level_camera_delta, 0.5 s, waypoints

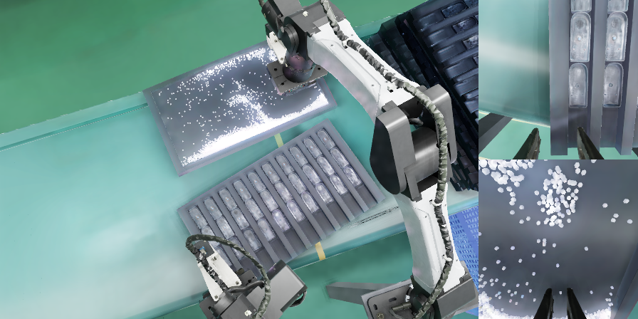R 108 834 382, -1 100 3, 91 0 41, 16. L -24 823 -14, -19 94 27, 84 1 54, 38. Camera 860, 0 96 26, 100 0 0

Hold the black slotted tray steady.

R501501499499500499484 L501510500501500499489
